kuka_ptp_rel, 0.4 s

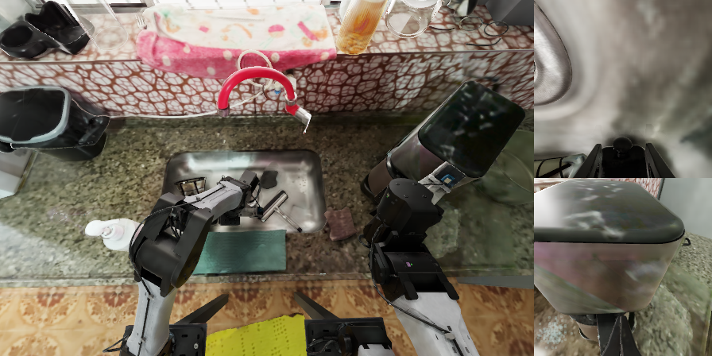R joints -2 66 44 -5 48 17, 324 -370 247, 57 -76 -31, -79 -62 6, 0. L joints -27 139 85 -46 -17 60, 353 112 -92, -1 34 -94, -100 -2 0, 41. Camera 172 -26 679, 39 -2 -92, -3 -100 1

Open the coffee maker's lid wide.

R: PTP_REL {A1 0.00, A2 0.37, A3 0.08, A4 -0.49, A5 0.16, A6 0.12}
L: PTP_REL {A1 -0.12, A2 -0.10, A3 0.08, A4 -0.16, A5 -0.03, A6 0.10}
L: GRIP(39.6)
